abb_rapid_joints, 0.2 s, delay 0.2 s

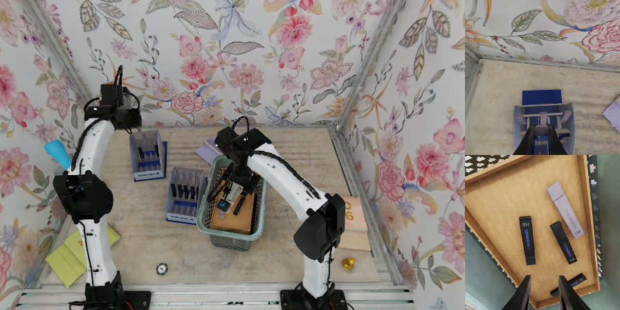R joints 38 107 112 -89 -2 -112, 281 -75 203, 5 9 -99, 49 86 11, 28. L joints 2 128 134 -52 0 -4, 589 325 227, 69 3 -72, 8 -100 4, 13. Camera -123 -61 884, 63 0 -78, 0 -100 -1
T_ROB_R: MoveAbsJ [38.4,107.3,111.8,-88.8,-2.1,-112.0], vmax, fine, tool0;
T_ROB_R: g_MoveTo 28.2;
T_ROB_L: MoveAbsJ [2.2,128.4,133.8,-52.0,-0.2,-3.7], vmax, fine, tool0;
T_ROB_L: g_MoveTo 12.7;

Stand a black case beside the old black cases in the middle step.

T_ROB_R: MoveAbsJ [39.3,108.1,109.8,-91.1,0.6,-114.2], vmax, fine, tool0;
T_ROB_R: g_MoveTo 27.7;
T_ROB_L: MoveAbsJ [2.6,129.3,127.7,-48.6,-3.0,-4.7], vmax, fine, tool0;
T_ROB_L: g_MoveTo 6.3;
